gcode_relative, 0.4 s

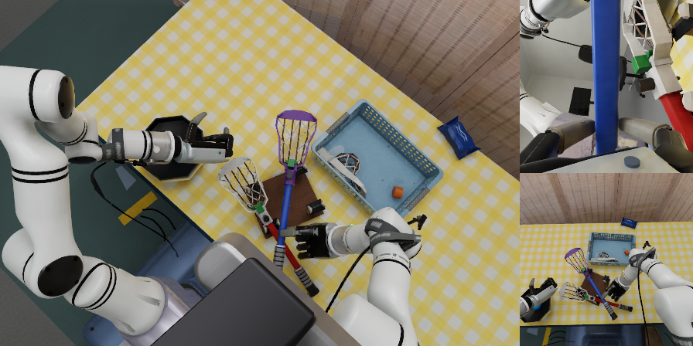R 307 -1 166, -54 84 -7, 16 2 -99, 21, tips -10 78 127, -9 123 134, -15 89 80, -33 88 75, -52 93 72. L 386 282 219, 84 45 -31, 21 -79 -57, 55, tips -7 64 130, -6 139 139, 5 90 80, 22 91 75, 41 97 72. Camera 210 -18 1110, 17 16 -97, 67 -74 0

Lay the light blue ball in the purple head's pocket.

T1 G91 G1 X0.0 Y0.0 Z0.0 A0.0 B0.0 C0.0 S0.0
T2 G91 G1 X-15.4 Y18.0 Z-10.3 A-10.7 B5.8 C10.7 S65.7
T2 M100 (thumb) -0.1 -2.4 0.1
T2 M100 (index) -0.1 1.3 0.1
